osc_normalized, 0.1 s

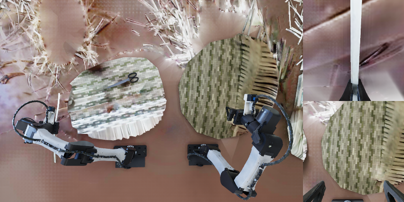R 275 -278 306, 46 0 -89, -1 -100 -1, 93. L 161 668 14, -1 0 -100, -10 -100 0, 9. Camera 314 222 1143, 0 -10 -99, 1 -99 10

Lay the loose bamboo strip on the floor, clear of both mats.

[0.000, 0.000, 0.000, 0.000, 0.000, 0.000, -1.00, 0.000, 0.000, -0.002, 0.004, -0.001, -0.003, 1.00]
